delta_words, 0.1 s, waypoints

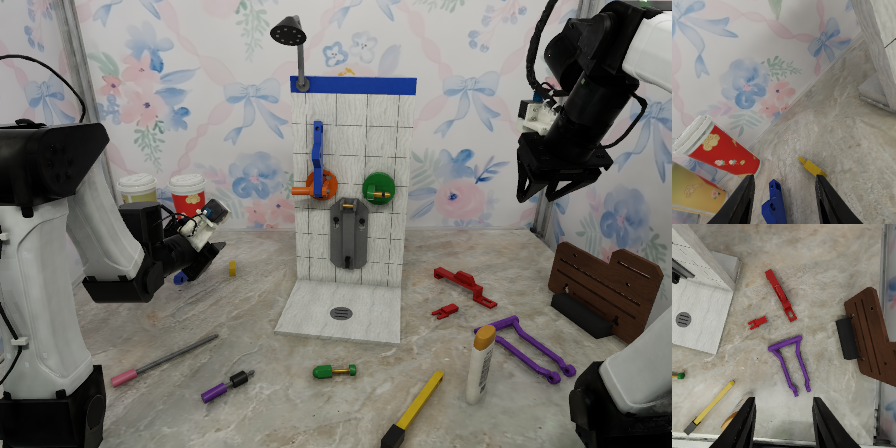R 297 201 582, -4 88 48, 99 -1 11, 41. L -242 353 744, 33 16 93, 71 61 -35, 44. Camera 484, 0 40 92, 100 -1 0

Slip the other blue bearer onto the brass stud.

R left 2 down 4 near 7 tipnear 1 ccw 1 open 1 L left 38 down 26 near 9 tipnear 16 ccw 13 tipright 12 open 1
